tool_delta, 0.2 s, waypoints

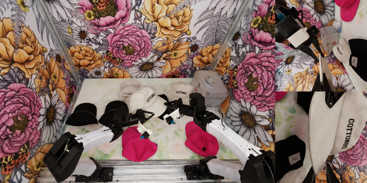R 164 652 449, -72 41 55, -31 -91 28, 20. L 73 653 387, 93 12 33, -18 97 15, 4. Camera 866, -1 76 65, 100 1 0

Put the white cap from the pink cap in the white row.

R499506499498499501528 L499499500500499496496
